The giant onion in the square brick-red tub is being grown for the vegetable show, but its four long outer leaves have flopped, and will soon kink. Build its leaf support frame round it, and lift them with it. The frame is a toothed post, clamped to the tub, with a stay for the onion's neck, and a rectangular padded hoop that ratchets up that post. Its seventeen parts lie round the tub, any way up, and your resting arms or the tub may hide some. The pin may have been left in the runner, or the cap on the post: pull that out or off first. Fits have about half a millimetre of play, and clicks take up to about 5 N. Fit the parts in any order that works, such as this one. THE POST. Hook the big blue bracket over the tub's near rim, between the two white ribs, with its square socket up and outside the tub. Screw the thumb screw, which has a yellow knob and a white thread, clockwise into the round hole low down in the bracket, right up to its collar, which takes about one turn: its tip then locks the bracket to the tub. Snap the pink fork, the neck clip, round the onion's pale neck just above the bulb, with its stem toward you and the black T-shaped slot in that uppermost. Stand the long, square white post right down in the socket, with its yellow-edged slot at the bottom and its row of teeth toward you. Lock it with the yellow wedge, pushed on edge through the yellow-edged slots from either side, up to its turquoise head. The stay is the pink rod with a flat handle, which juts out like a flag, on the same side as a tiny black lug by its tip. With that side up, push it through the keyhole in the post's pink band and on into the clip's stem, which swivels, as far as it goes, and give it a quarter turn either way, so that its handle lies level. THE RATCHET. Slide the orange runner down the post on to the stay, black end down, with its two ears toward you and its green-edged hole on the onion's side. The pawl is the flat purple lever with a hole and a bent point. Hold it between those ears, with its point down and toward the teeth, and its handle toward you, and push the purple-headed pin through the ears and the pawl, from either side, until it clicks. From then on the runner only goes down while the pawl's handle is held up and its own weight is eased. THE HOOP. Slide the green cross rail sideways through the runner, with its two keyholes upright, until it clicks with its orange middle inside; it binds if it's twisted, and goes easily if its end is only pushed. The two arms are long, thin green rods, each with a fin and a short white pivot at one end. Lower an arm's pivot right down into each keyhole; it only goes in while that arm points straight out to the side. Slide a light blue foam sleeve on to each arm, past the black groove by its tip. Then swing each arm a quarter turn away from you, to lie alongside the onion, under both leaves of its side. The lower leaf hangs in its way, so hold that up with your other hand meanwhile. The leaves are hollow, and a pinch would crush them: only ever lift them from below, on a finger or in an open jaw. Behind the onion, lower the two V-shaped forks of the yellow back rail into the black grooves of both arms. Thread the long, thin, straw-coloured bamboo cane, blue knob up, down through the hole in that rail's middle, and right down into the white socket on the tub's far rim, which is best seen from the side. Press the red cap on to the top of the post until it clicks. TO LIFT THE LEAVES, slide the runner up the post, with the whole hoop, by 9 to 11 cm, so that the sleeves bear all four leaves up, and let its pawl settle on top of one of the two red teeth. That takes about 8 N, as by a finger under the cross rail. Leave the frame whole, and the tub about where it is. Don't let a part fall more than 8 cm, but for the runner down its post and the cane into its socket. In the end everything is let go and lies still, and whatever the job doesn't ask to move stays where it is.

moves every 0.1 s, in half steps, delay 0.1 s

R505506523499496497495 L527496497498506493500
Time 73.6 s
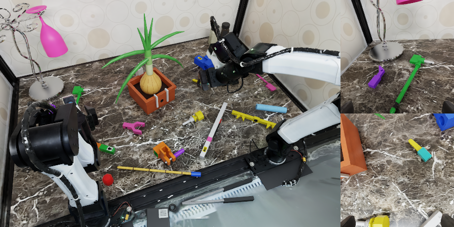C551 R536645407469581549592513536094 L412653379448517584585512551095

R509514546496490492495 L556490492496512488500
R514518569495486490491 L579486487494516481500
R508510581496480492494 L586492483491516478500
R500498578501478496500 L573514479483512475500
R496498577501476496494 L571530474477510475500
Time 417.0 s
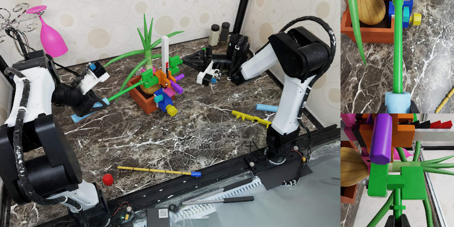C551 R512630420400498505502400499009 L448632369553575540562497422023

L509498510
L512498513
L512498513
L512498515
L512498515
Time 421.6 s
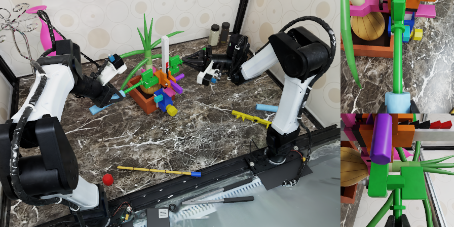C551 R512630420400498505502400498009 L459631377552575541565496424023

L524498523
L523498525
L523498525
L525498526
L522500527
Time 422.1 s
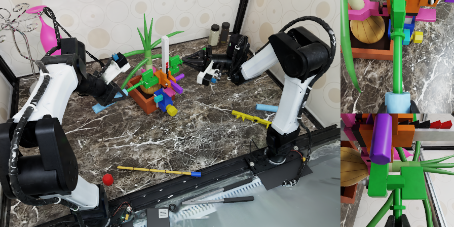C551 R512630420400498505502400499009 L462631379551576541566497425023

L524500528
L524500528
L524500528
L524500528
L524500528
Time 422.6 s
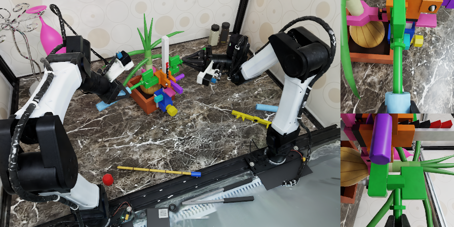C551 R512630420400498505502400499009 L464631381551576541565497424023

L524500528
L524500528
L524500528
L522500527
L524500528
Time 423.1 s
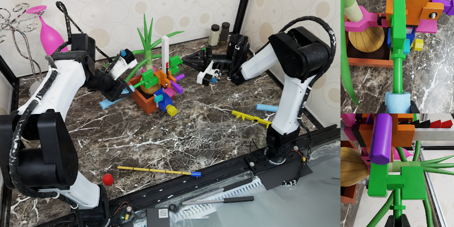C551 R512630420400498505502400499009 L466631383551576541565497424023

L524498528
L524498528
L524500528
L526500528
L524500528
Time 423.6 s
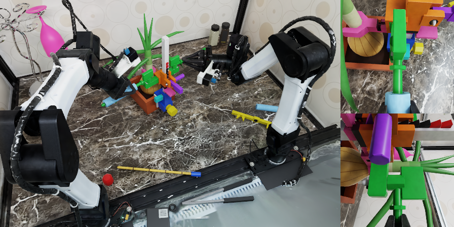C551 R512630420400498505502400499009 L469631385551576541565497424023

L521500524
L516500520
L515500518
L513500517
L513500517
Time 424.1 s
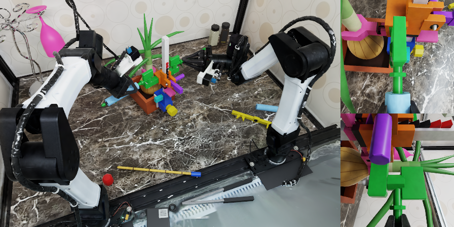C551 R512630420400498505502400499009 L470631386551576541565497424023

L512500515
L506500508
L502498505
hold
hold
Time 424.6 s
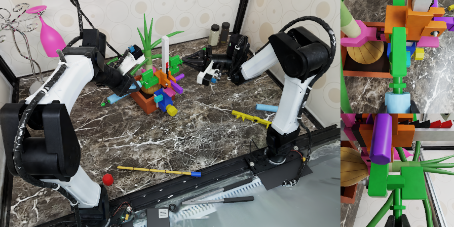C551 R512630420400498505502400499009 L471631388551576541564498423023

hold
hold
R500500500498500499534
R500500500498500499534
R524502498498500499524
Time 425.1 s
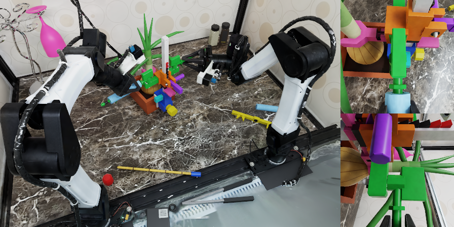C551 R512630420400498505502400499042 L471631388551576541564498423023

R549504498
R566506493492502499500
R565508484485500499500
R545506480477500498500
R531506479468502500500
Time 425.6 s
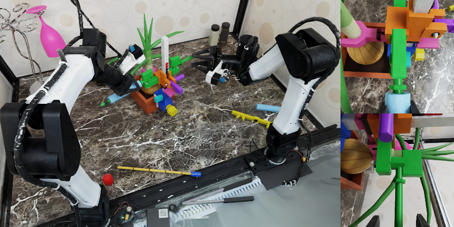C551 R522631422401499511501400504042 L471631388551575541564498423023

R524512481460506499505
R525518483452510498505
R528522486448514499500
R530522492443518499500
R532526494441520499500
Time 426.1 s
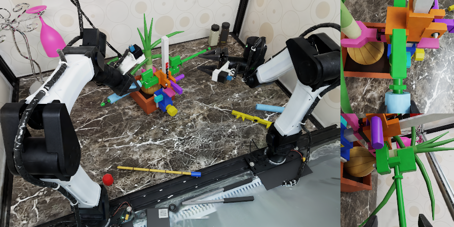C551 R527631419401502516502404527046 L471631388551575541564498423023

R533526497439520500500
R534528495439522500500
R532530492438522502500
R532532492438522502500
R532532492437522504500
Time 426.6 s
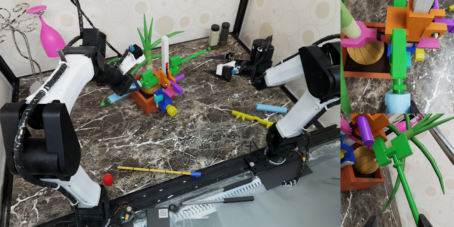C551 R533633418404508528508417555046 L471630388551575541564498423023

R532534492437524504500
R533534490437524504500
R533534490439524506500
R533534490439524506500
R531536490438526508500
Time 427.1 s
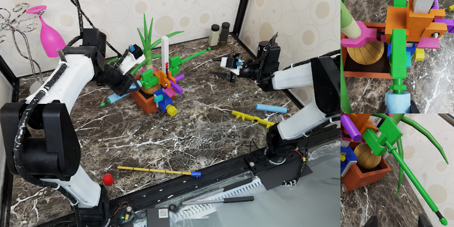C551 R539635417409516538521438576046 L471631388551575541564498423023

R532536488438526508500
R532536488438526508500
R534536488438526508500
R534536488440526509500
R532534488441526511500
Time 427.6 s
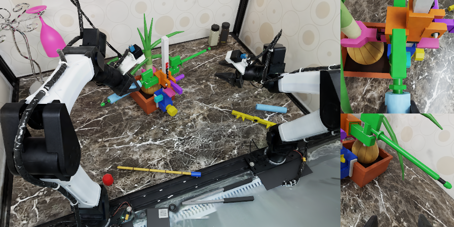C551 R545638416415526546537466586046 L471631388551575541564498423023

R532532488443528512500
R532530488443528512500
R532530486443528512500
R532528488445530513500
R531522490447530513500
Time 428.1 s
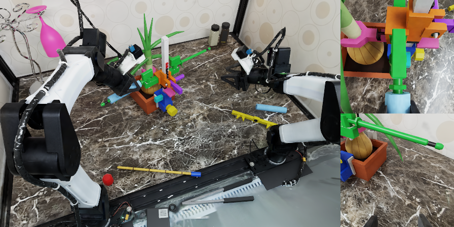C551 R552643414423537552556500583046 L471631388551575541564498423023

R530518492449530512500
R521510495463522510500
R519508494467520510500
R518506496470518508500
R520504496471520509500
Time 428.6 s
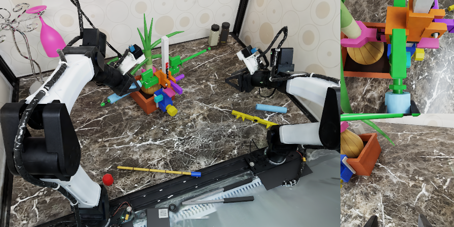C551 R557646413428545553566520572046 L471631388551575541564498423023

R518500498474518508500
R517502495474518508500
R518502498476518509500
R515500499478516507500
R509498499487510506500
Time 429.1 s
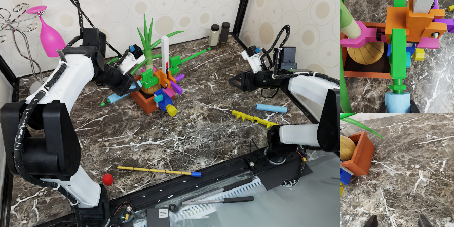C551 R560647412433551553573534559046 L471631388551575541564498423023

R504494501494504504500
R501492503
R501492503
R499490502
R499490502
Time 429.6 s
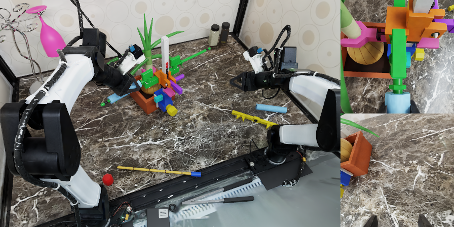C551 R561647412434553553574536556046 L471631388551575541564498423023

R497492501
R497494501
R498498499
R498498499
hold
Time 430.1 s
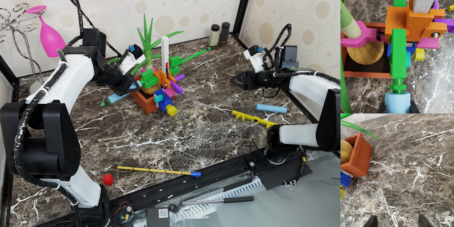C551 R561647413434552554574536556046 L471631388551575541564498423023

hold
hold
hold
hold
R510504497486510504500
R518508496475522506500
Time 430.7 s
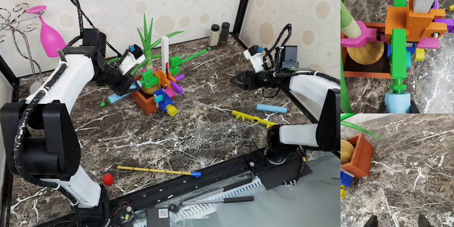C551 R561646412433552553574537556046 L471631388551575541564498423023

R526512492465530509500
R533518490458534511500
R537522490454538509500
R537524490452540511500
R536526487452540511500
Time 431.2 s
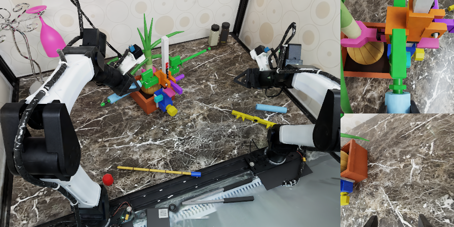C551 R566647412439559554579554530046 L471631388551575541564498423023

R536530487450540510500
R537530485450540510500
R537530485451540508500
R538530483452542509500
R538530483452542509500
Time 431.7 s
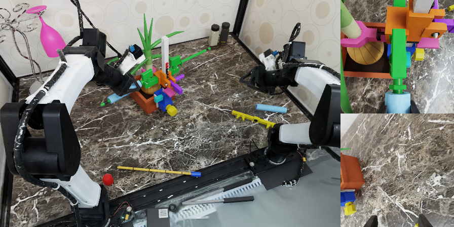C551 R573650411446568550577564496046 L471631388551575541564498423023

R538530483452542509500
R538528483452542509500
R538526482452542509500
R538526482453542507500
R537528479453542507500
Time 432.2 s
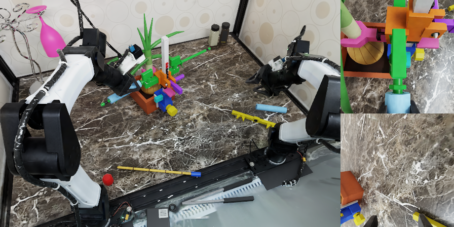C551 R579652410452575546568565465046 L471631388551575541564498423023

R537528479453542507500
R538528477453544507500
R538528477453544507500
R536528476453544507500
R535528474454544505500
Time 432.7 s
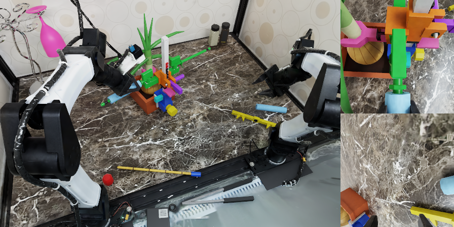C551 R585655408457582538551557435046 L471631388551575541564498423023

R535526474454542505500
R535524474454542505500
R535524474454540503500
R531524473456540504500
R530524470457538502500
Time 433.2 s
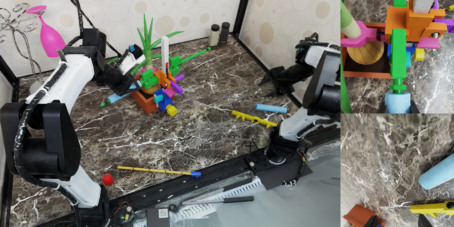C551 R591657408462587530530542415046 L471631388551575541564498423023

R530524470457538502500
R528524469459536503500
R527522471459534503500
R525520471461532501500
R525520471461530501500
